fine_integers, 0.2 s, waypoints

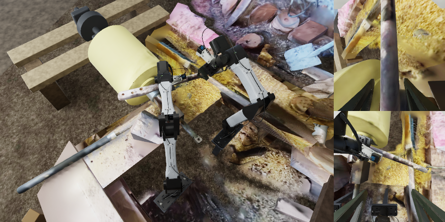R 272 -273 311, 49 1 -87, 1 -100 0, 92. L 438 -179 124, 23 -49 -84, -81 38 -44, 63. Camera -100 377 1208, 34 -34 -88, -71 -71 0
27227,-27308,31111,-30367,-151,-7932,9220,43822,-17878,12439,14867,-25752,8635,6260

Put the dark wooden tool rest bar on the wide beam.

27232,-27308,31124,-30365,-152,-7940,9220,44107,-18442,11839,14943,-25786,8670,6222
